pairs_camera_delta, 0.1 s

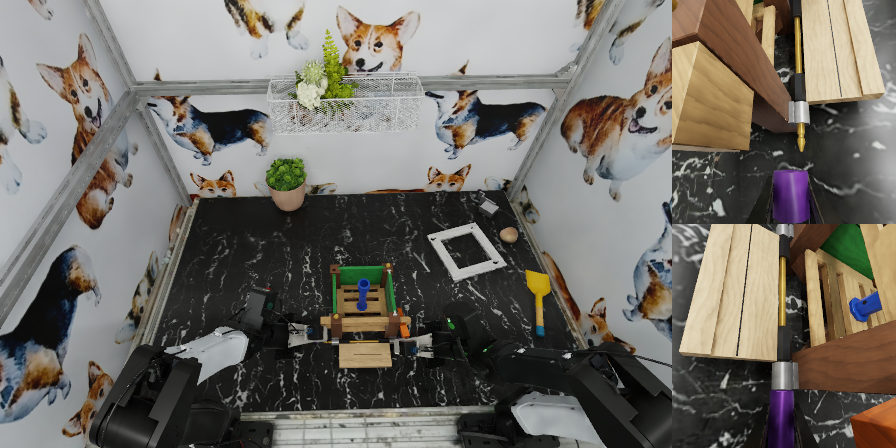R 174 295 874, -70 15 70, -2 -98 19, 16. L -61 287 869, 71 27 65, 3 91 -41, 22. Camera 891, -1 -64 -76

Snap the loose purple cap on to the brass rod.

R: position x=+0 y=+0 z=+0 grip=-16 | L: position x=-1 y=+12 z=+6 rotation rx=-1.1 ry=-0.8 rz=+0.4 grip=-22
